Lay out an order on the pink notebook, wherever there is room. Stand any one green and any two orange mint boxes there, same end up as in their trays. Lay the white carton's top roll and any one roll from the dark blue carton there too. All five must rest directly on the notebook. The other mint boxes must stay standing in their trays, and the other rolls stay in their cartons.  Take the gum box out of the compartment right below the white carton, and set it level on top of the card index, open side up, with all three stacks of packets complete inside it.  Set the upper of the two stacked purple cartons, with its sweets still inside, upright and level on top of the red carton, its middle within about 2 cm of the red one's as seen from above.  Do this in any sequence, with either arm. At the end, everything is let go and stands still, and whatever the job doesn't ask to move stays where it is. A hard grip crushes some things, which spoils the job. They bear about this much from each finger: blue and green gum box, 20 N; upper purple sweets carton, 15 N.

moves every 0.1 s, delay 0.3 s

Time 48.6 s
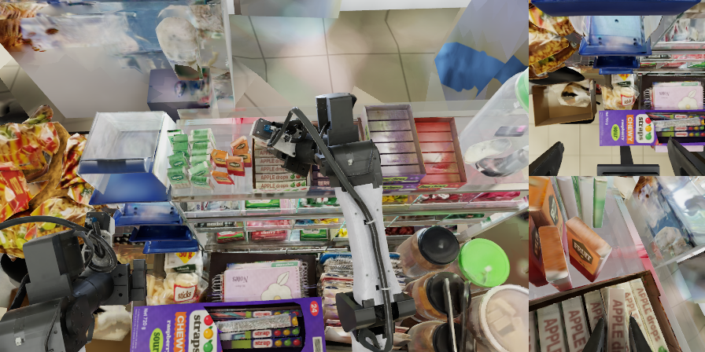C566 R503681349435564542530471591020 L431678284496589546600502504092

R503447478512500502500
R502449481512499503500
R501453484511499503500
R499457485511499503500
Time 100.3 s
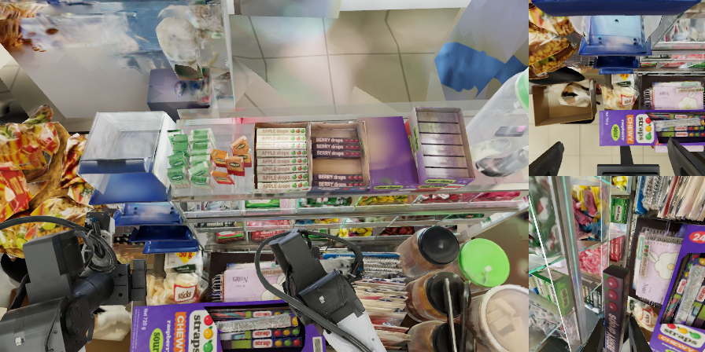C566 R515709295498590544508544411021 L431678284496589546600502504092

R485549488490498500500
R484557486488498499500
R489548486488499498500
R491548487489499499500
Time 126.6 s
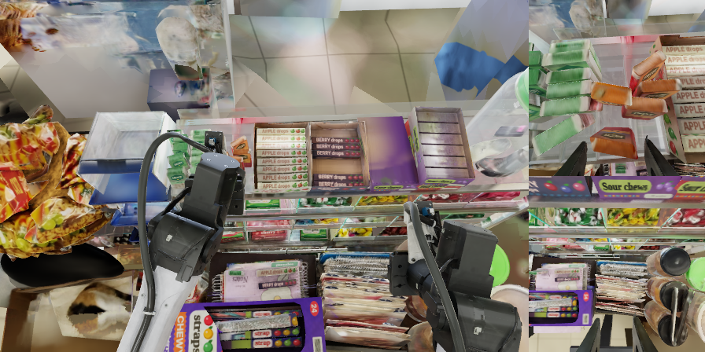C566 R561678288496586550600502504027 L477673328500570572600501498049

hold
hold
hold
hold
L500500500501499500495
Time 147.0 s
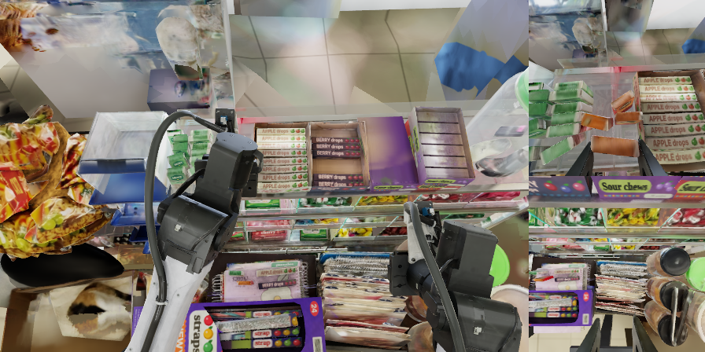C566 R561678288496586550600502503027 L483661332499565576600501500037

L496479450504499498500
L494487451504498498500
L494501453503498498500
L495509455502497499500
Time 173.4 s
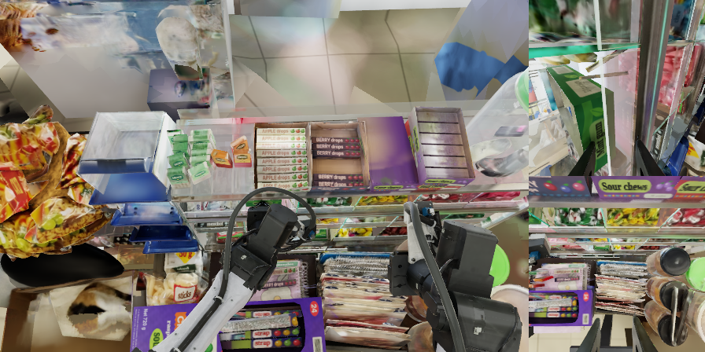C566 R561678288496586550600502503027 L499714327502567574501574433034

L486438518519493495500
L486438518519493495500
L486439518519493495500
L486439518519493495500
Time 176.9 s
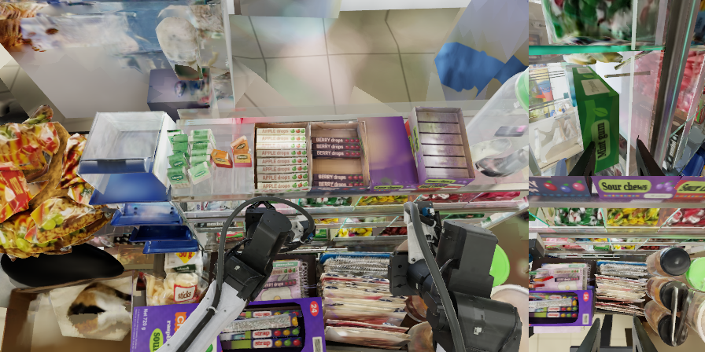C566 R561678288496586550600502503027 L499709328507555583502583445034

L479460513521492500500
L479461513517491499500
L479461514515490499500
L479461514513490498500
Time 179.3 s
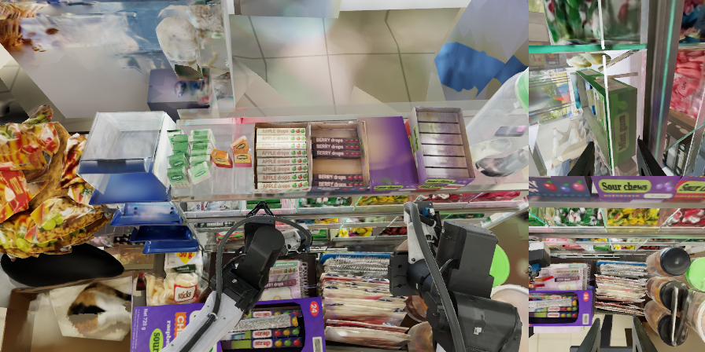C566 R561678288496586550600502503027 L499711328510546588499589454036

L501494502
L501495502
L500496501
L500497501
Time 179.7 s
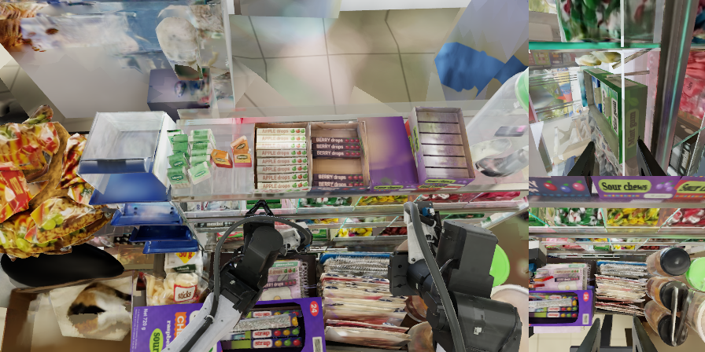C566 R561678288496586550600502503027 L499709328510544589500590456036

L500497501
L500497501
L500497501
L500497501
L500497501
L500497501
L500497501
L500498501
L500498501
L500498501
L500494496
L501490491
L499491491
L500497493
L502511493497502502500
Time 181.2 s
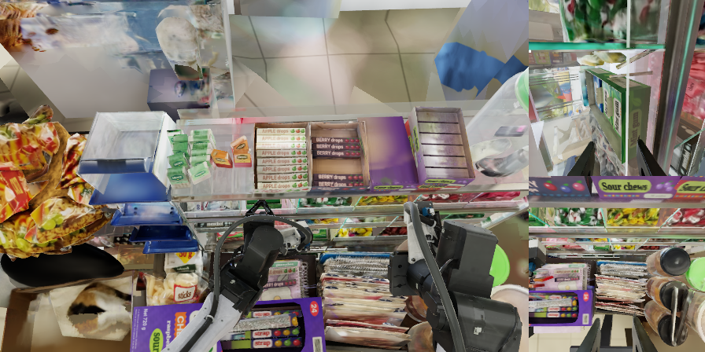C566 R561678288496586550600502503027 L499708328510544589501590456036

L503518493495502502500
L503519493495503502500
L503519493495503502500
L503518494495503502500
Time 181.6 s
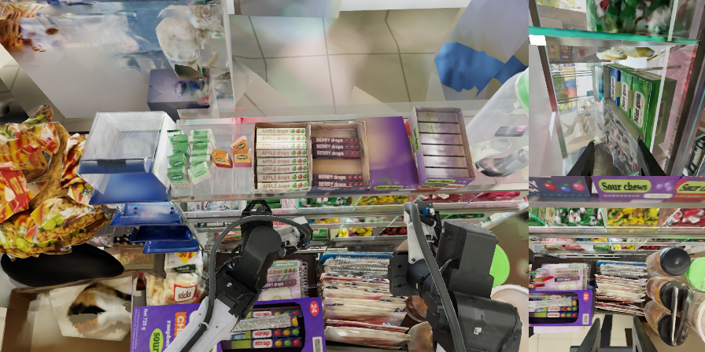C566 R561678288496586550600502503027 L498701328508539592503592461036

L502518494495502502500
L501516495496502502500
L501512496497501501500
L501508498
L502505500
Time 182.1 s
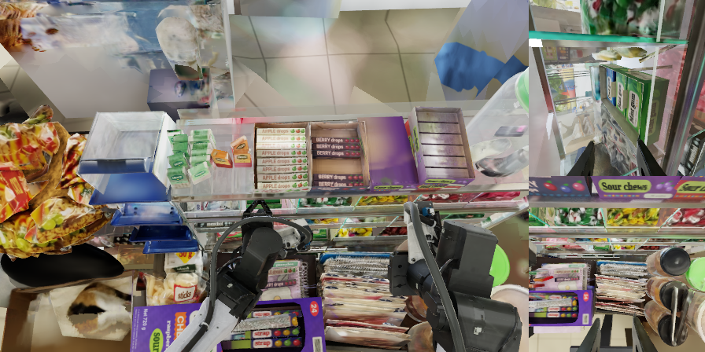C566 R561678288496586550600502503027 L498703327508541591502591459036

L501504500
L501504500
L500504500
L500503500
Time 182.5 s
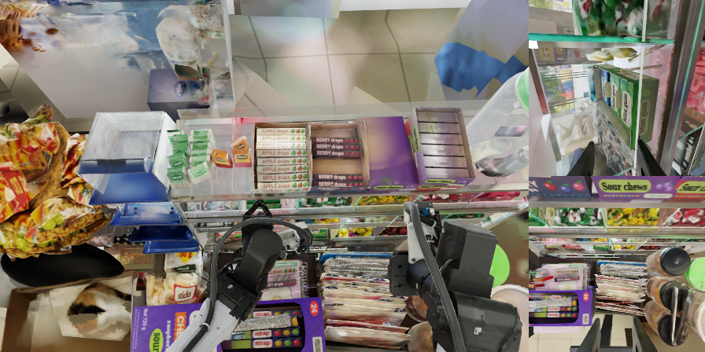C566 R561678288496586550600502503027 L498705326509542590501591457036

L500503500
L500503501
L500502501
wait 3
L500500498493498501495
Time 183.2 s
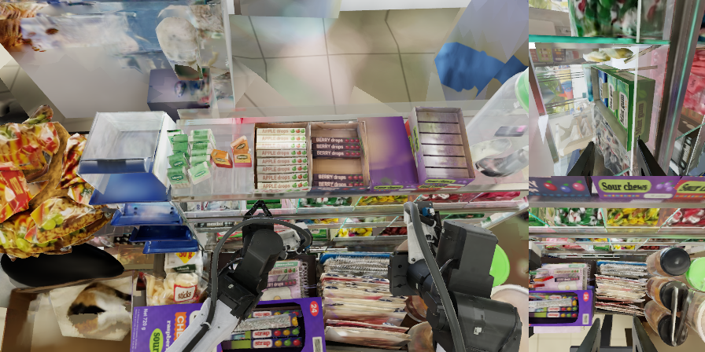C566 R561678288496586550600502503027 L498706326509543590501590457036

L501500495486496502495
L505492498482494500494
L509481502483492496500
L508486508489492495500
L509494511496494494500
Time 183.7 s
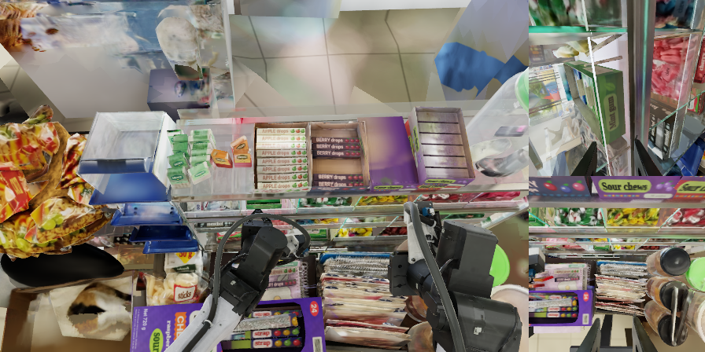C566 R561678288496586550600502503027 L497712322503558581495581442030

L506502511500497495500
L503504509501498496500
L502502508502499497500
L501503506
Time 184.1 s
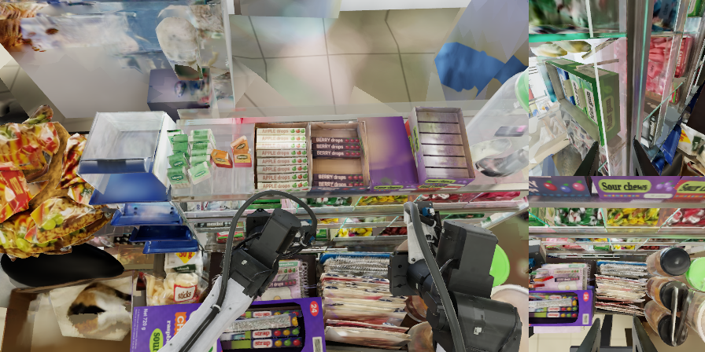C566 R561678288496586550600502503027 L498713323498571571500571429028

L499506504
L498509503
L497507502
L497506502
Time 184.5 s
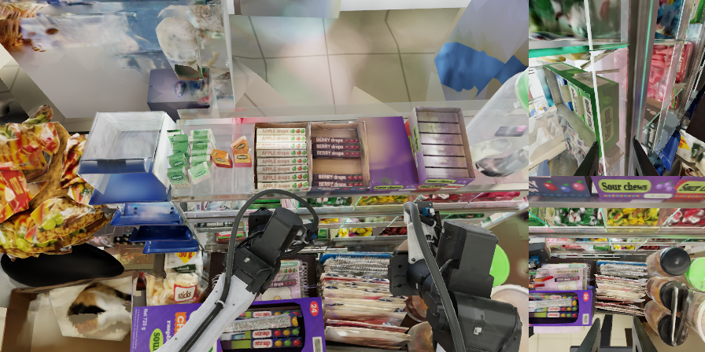C566 R561678288496586550600502503027 L499714324499569572502572431028

L497506501
L497506501
L497506501
L497506501
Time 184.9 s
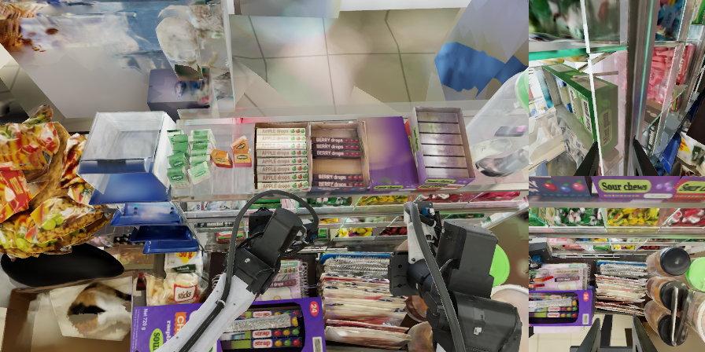C566 R561678288496586550600502503027 L500714325500569572502572431028

L498505500
L498505500
L499505499
L499505499
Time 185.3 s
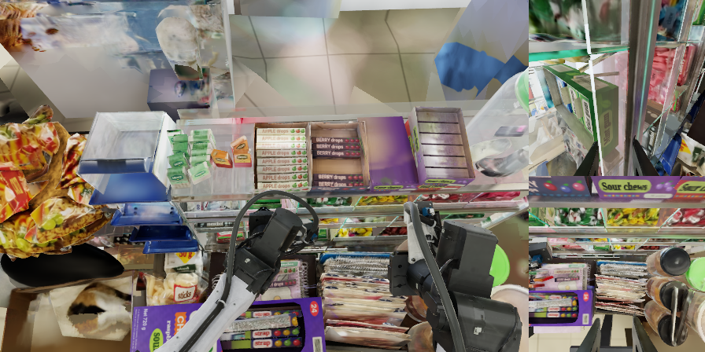C566 R561678288496586550600502503027 L500714325500569573503573432028

L499504499
L499504499
L499504499
L499504499
L499504499
L499504499
L499505501
L499507502
L499508504
L499508504
L500507505
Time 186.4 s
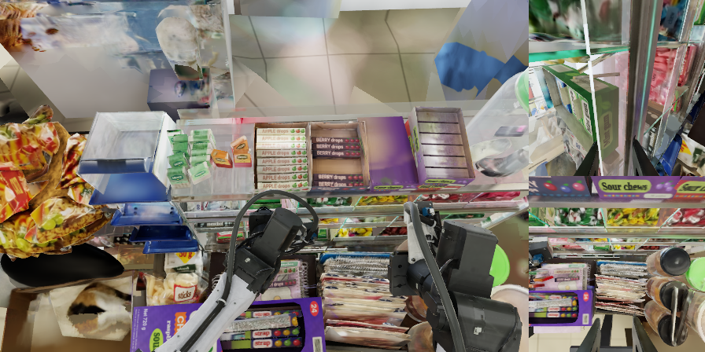C566 R561678288496586550600502503027 L499715326499568573503573432028

L501505505
L501504506
L501503508
L502501506
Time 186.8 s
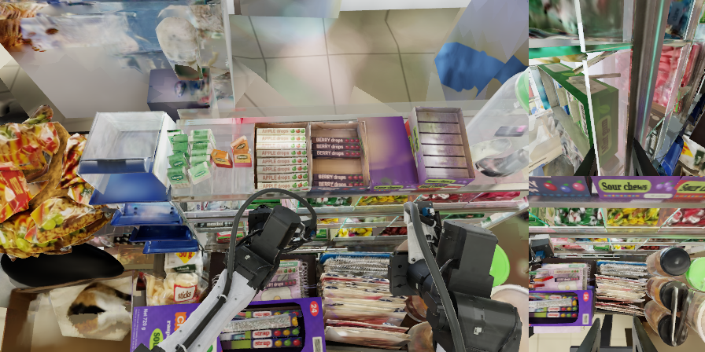C566 R561678288496586550600502503027 L499717327499568573503573432028

L502502505
L502501505
L502501505
L502501505
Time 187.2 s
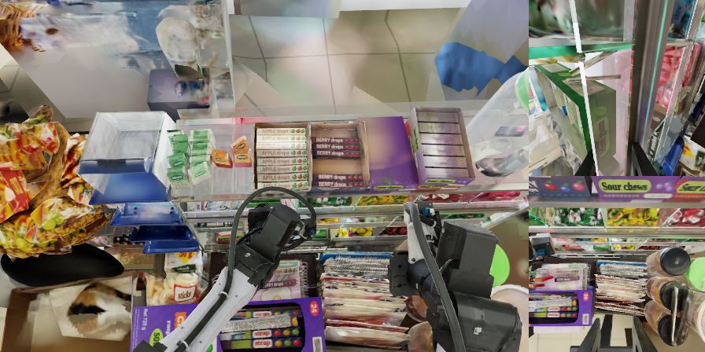C566 R561678288496586550600502503027 L499717328499569573503573431027

L502501505
L502501505
L502501505
L495468513509497498500
L489435522519493496500
L488431521520493495500
L487427519520493495500
L487425518520494495508
L486422516521494494508
L486421517522494495505
L485422518522494495500
L485425518522494496500
L485427518521494496500
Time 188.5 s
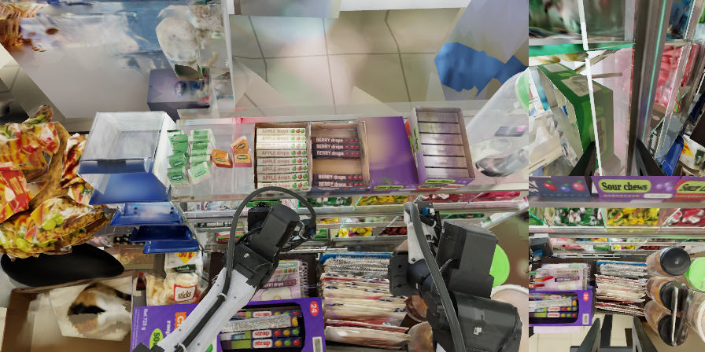C566 R561678288496586550600502503027 L499715327500568573503573432034

L486430518521494497500
L486433518520494497500
L486434518520494498500
L486435518520494498500
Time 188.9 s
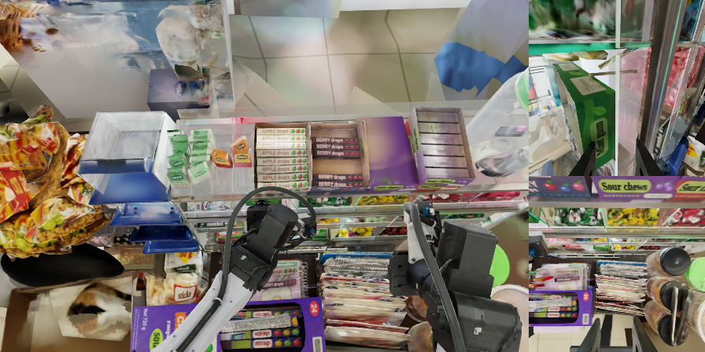C566 R561678288496586550600502503027 L499712328501566575504575434034

L486436518520494498500
L486437518520494497500
L485438518519494497500
L485440517519493497500
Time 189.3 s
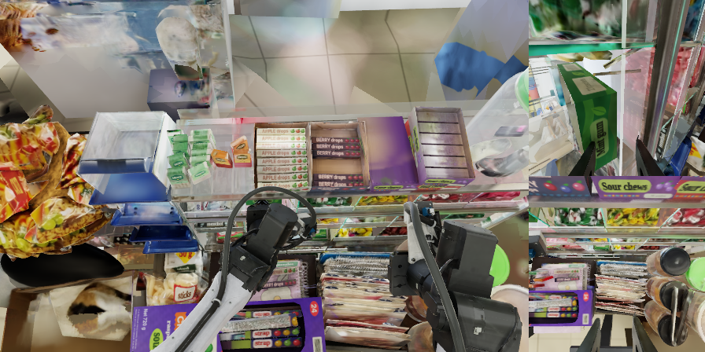C566 R561678288496586550600502503027 L499710328502565576503576435034

L485443517518493497500
L485443517517493497500
L485445516517493497500
L485445516517493497500
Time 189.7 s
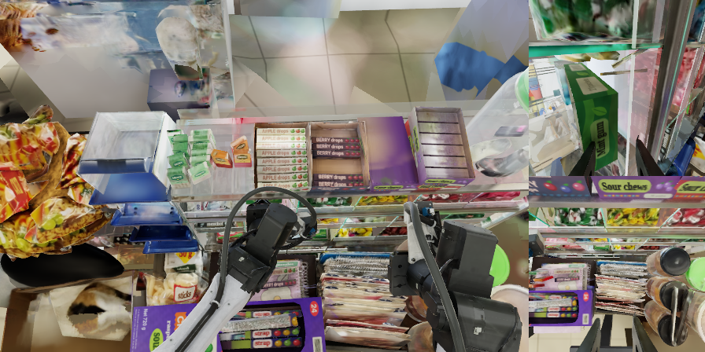C566 R561678288496586550600502503027 L499709328502564577503577436034

L485444516517493498500
L485442516518494498500
L485442516518494498500
L485442516518494498500
L485444516517494498500
L485447515516494498500
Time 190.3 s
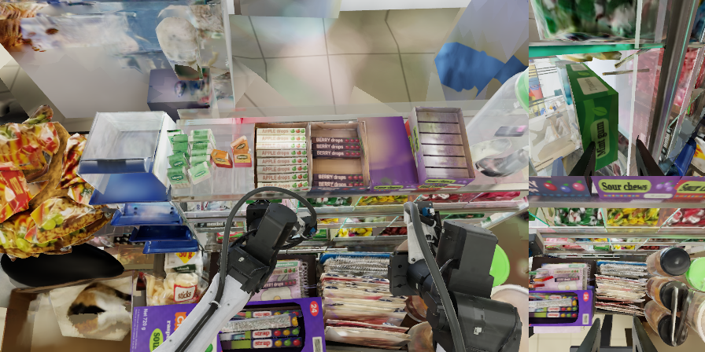C566 R561678288496586550600502503027 L499708328502563578503578437034

L485448515516493498500
L485449515516493497500
L485449515516493497500
L485449515516493497500
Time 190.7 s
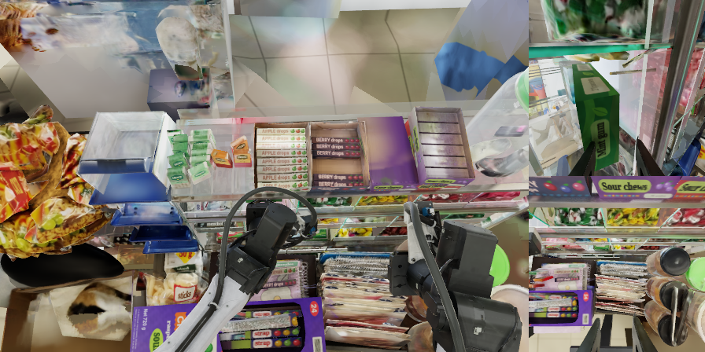C566 R561678288496586550600502503027 L499706329503562579502579438034

L485450514515494498500
L485451514515494498500
L485451514515494498500
L485451514515493498500
L485452514515493498500
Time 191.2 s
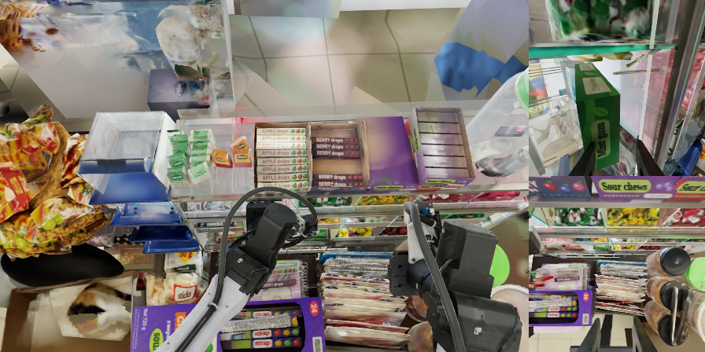C566 R561678288496586550600502503027 L499705329503561579503579439034

L485452514515493498500
L485453513516494498500
L485454513517494498500
L484457512518495498500
L484462511517495499500
L484466509517496500500
L484467509518496500500
L483467508518496500500
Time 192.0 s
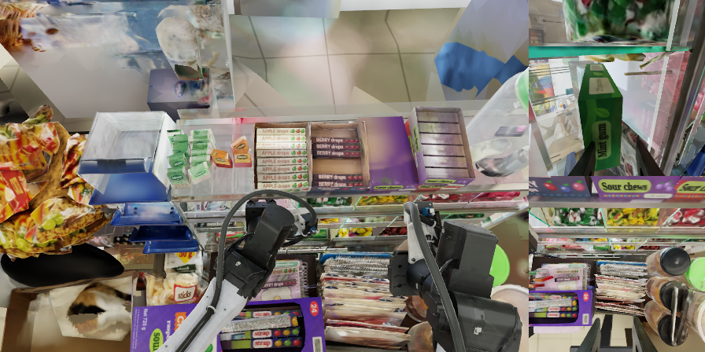C566 R561678288496586550600502503027 L499703330504554584504584446034

L483468508518496501500
L483469508517496501500
L483470507516495501500
L483470507513495501500
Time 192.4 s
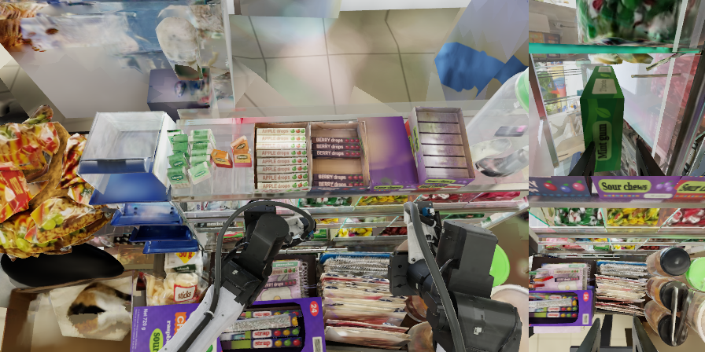C566 R561678288496586550600502503027 L499703330507544589505589455034

L483470507510494501500
L483469506509494500500
L483469506509494500500
L483469506508493500500
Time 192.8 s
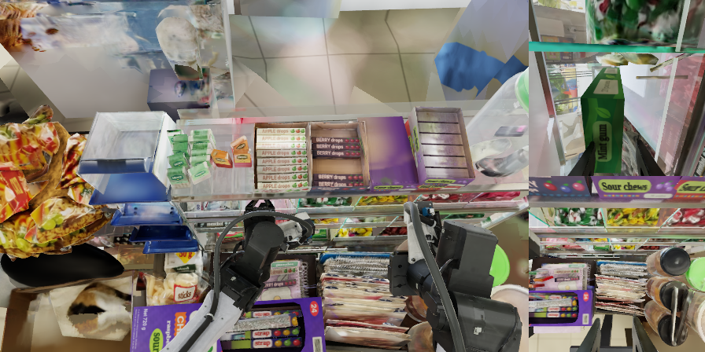C566 R561678288496586550600502503027 L499703331509538592503592461034

L484469506508493499500
L484468507508493499500
L484469507508493499500
L485473507508494500500
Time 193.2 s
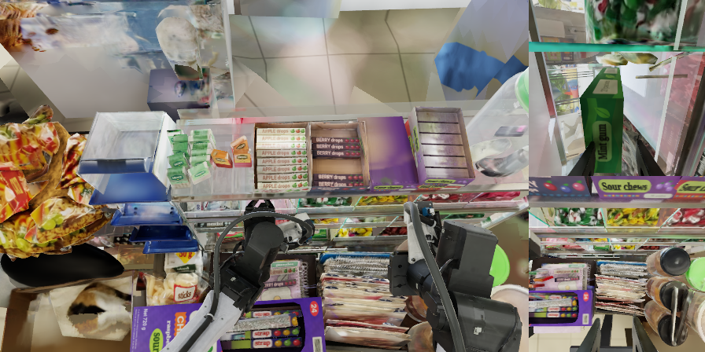C566 R561678288496586550600502503027 L499703331509538592503592462034

L485476508508494500500
L486478508507494500500
L486481508509494500500
L486483509512494501500
L486484510513494502500
L485484510513494503500
L485486509512494503500
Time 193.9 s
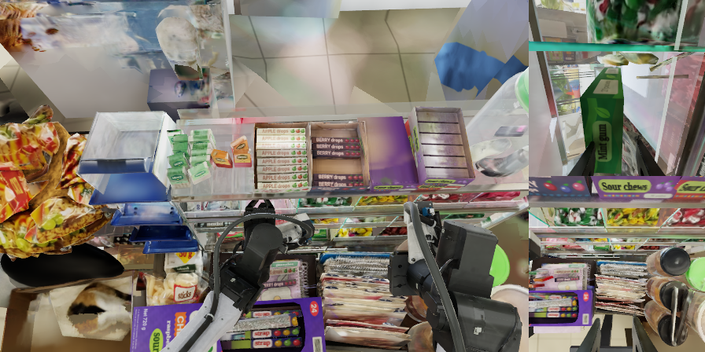C566 R561678288496586550600502503027 L499703331510534594503594466034

L485489509511494504500
L485490509511493504500
L485490509511493503500
L485492507508493503500
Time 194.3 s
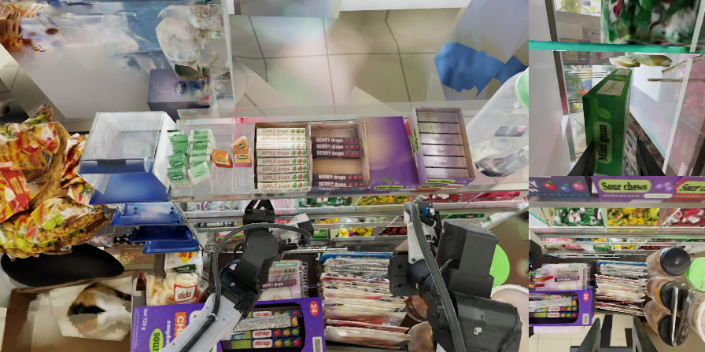C566 R561678288496586550600502503027 L499701332510523597504597477034

L485493506504493503500
L485493506502493503500
L485493506502493502500
L485493506502493502500
